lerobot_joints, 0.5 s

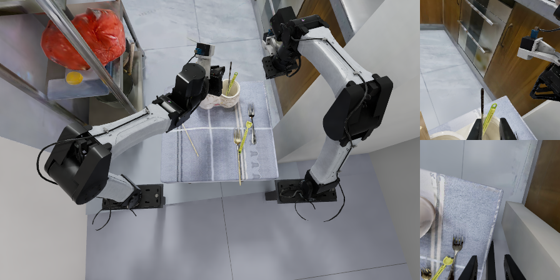R joints 15 114 102 -70 0 0, 401 -199 136, 14 3 -99, 26 -97 0, 28. L joints -42 91 55 18 -6 -20, 374 -7 215, 76 -56 -32, -48 -83 29, 19. Camera -43 43 804, 30 -2 -96, -4 -100 1
{"right_j1.pos": 15.4, "right_j2.pos": 114.3, "right_j3.pos": 102.1, "right_j4.pos": -69.5, "right_j5.pos": 0.4, "right_j6.pos": 0.3, "right_grip.pos": 30, "left_j1.pos": -42.3, "left_j2.pos": 91.5, "left_j3.pos": 54.6, "left_j4.pos": 18.3, "left_j5.pos": -5.7, "left_j6.pos": -20.1, "left_grip.pos": 20}

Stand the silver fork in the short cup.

{"right_j1.pos": 18.0, "right_j2.pos": 110.4, "right_j3.pos": 91.9, "right_j4.pos": -62.4, "right_j5.pos": 1.3, "right_j6.pos": 5.4, "right_grip.pos": 43, "left_j1.pos": -36.8, "left_j2.pos": 77.4, "left_j3.pos": 61.9, "left_j4.pos": -38.2, "left_j5.pos": -6.5, "left_j6.pos": -37.9, "left_grip.pos": 26}
